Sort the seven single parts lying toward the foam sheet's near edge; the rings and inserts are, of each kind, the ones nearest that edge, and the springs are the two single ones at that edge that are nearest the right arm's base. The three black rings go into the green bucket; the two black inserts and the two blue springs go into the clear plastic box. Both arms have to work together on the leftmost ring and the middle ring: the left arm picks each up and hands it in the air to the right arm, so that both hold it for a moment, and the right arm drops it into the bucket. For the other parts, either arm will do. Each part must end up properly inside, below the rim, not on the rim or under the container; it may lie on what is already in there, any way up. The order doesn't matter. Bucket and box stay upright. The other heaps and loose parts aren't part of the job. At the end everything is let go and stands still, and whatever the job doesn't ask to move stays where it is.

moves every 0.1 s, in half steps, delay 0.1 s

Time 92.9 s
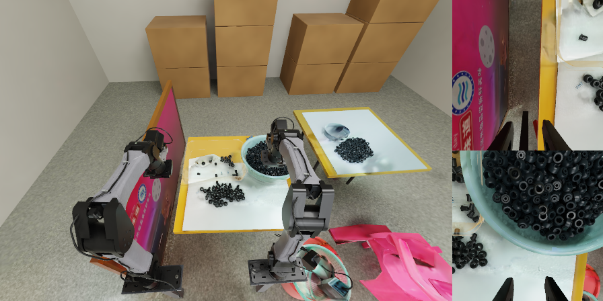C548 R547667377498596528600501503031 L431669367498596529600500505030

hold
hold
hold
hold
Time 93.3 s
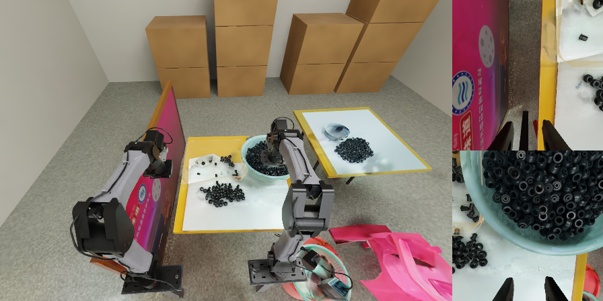C548 R547667377498596528600501503031 L431669367498596529600500505030

hold
hold
hold
hold
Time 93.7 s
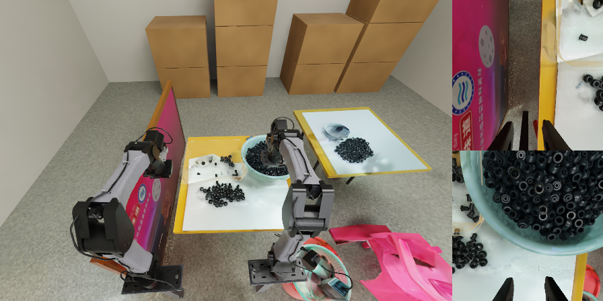C548 R547667377498596528600501503031 L431669367498596529600500505030

done
